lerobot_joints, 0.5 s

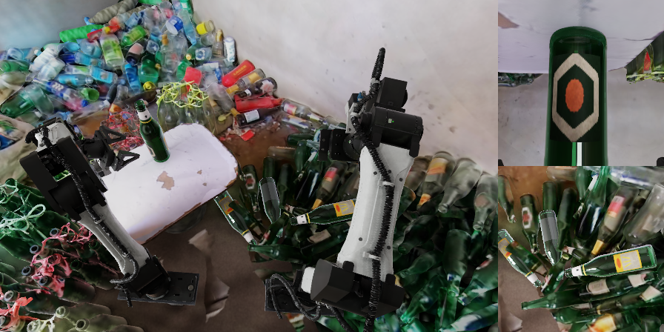R joints -13 78 98 -83 -7 -10, 281 -245 315, 47 1 -88, -2 -100 -2, 94. L joints 42 121 92 -62 55 -91, 386 364 122, 55 -61 -57, 73 68 -2, 93. Camera -116 -38 853, 53 2 -85, 7 -100 2
{"right_j1.pos": -13.4, "right_j2.pos": 77.8, "right_j3.pos": 98.1, "right_j4.pos": -83.1, "right_j5.pos": -7.0, "right_j6.pos": -10.3, "right_grip.pos": 100, "left_j1.pos": 42.2, "left_j2.pos": 120.8, "left_j3.pos": 91.8, "left_j4.pos": -61.8, "left_j5.pos": 55.0, "left_j6.pos": -90.7, "left_grip.pos": 99}

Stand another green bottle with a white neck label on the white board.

{"right_j1.pos": -13.4, "right_j2.pos": 77.8, "right_j3.pos": 98.1, "right_j4.pos": -83.1, "right_j5.pos": -7.0, "right_j6.pos": -10.3, "right_grip.pos": 100, "left_j1.pos": 30.8, "left_j2.pos": 98.4, "left_j3.pos": 73.2, "left_j4.pos": -65.9, "left_j5.pos": 31.3, "left_j6.pos": -86.5, "left_grip.pos": 100}
